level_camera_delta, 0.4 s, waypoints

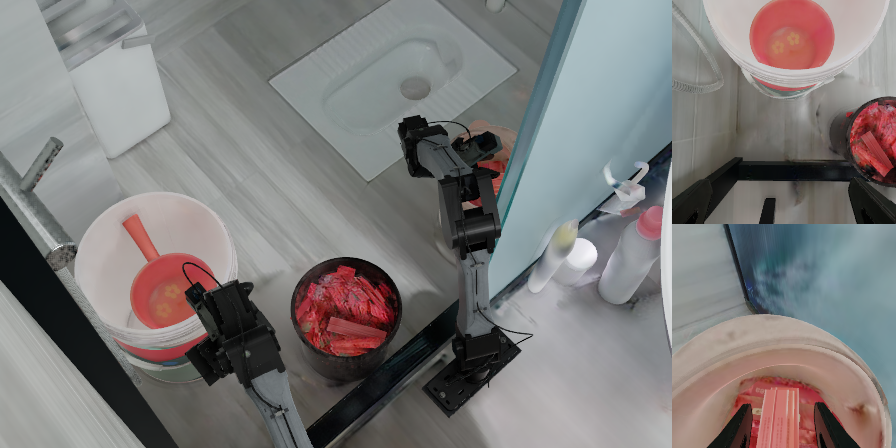R 334 1549 954, 90 38 20, 19 5 -98, 43. L -191 1367 493, -33 87 36, 75 0 67, 92. Camera 1874, 0 89 47, 100 0 0

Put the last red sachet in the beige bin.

R407491452487469518499 L500500500500500500500
